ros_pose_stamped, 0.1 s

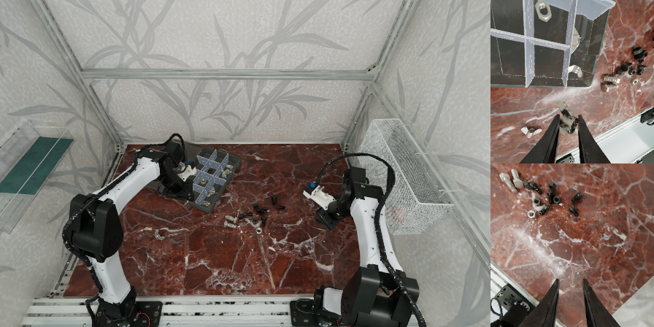R 258 -310 154, 27 27 -93, 69 -72 -1, 31. L 352 148 116, 3 -30 -95, -26 -92 28, 23. Camera -118 -62 888, 64 0 -77, 0 -100 0
right_pose: {position: {x: 0.2582, y: -0.3105, z: 0.1538}, orientation: {x: -0.910, y: -0.367, z: -0.176, w: 0.074}}
right_gripper: {position: 0.0307}
left_pose: {position: {x: 0.3525, y: 0.1476, z: 0.1161}, orientation: {x: 0.980, y: -0.129, z: 0.034, w: 0.149}}
left_gripper: {position: 0.0228}

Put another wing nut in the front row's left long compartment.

right_pose: {position: {x: 0.2584, y: -0.3105, z: 0.1539}, orientation: {x: -0.910, y: -0.367, z: -0.177, w: 0.074}}
right_gripper: {position: 0.0308}
left_pose: {position: {x: 0.3724, y: 0.1178, z: 0.1194}, orientation: {x: 0.974, y: -0.125, z: 0.039, w: 0.183}}
left_gripper: {position: 0.0000}
